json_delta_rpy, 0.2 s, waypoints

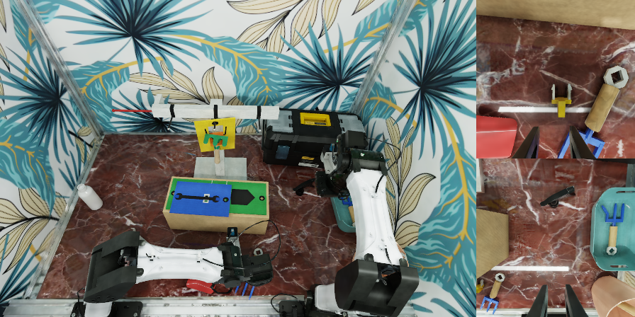R 295 -340 234, 30 1 -95, 2 -100 -1, 19. L 126 -67 58, 36 -2 -93, 2 -100 3, 33. Camera -108 -64 896, 62 -2 -78, 0 -100 2

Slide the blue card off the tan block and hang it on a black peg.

{"right": {"position": {"x": 7.2, "y": 68.5, "z": -0.6}, "rotation": {"roll": -0.1, "pitch": -10.0, "yaw": -2.3}, "grip": 0.06}, "left": {"position": {"x": 3.7, "y": 46.8, "z": 13.7}, "rotation": {"roll": 0.1, "pitch": 2.3, "yaw": 9.1}}}
